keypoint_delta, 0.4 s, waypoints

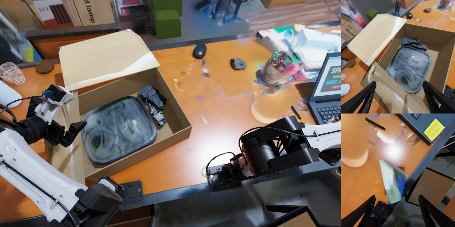R 489 646 178, 16 98 14, 69 -1 -72, 89. L -292 493 229, 30 69 66, 81 19 -56, 94. Camera 783, 0 90 43, 100 0 0

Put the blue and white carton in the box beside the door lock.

R497502499493499504499502497 L500500500504501498496499503
